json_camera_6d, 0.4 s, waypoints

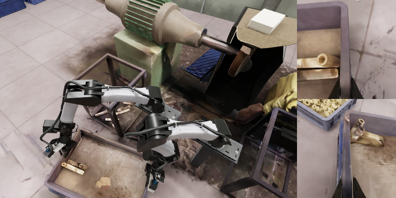R -1 432 782, -40 91 11, -91 -41 2, 14. L -462 309 856, -23 93 28, -93 -30 24, 14. Camera 1031, 0 -60 -80
{"right": {"position": [-0.001, 0.432, 0.782], "rotation": [-0.061, 0.095, -0.994, -0.912, -0.409, 0.017], "gripper": 0.014}, "left": {"position": [-0.462, 0.309, 0.856], "rotation": [-0.303, 0.202, -0.931, -0.925, -0.296, 0.237], "gripper": 0.014}}

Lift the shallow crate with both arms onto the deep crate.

{"right": {"position": [-0.004, 0.425, 0.749], "rotation": [-0.046, -0.002, -0.999, -0.926, -0.374, 0.043], "gripper": 0.000}, "left": {"position": [-0.469, 0.324, 0.826], "rotation": [-0.246, 0.093, -0.965, -0.951, -0.218, 0.221], "gripper": 0.000}}
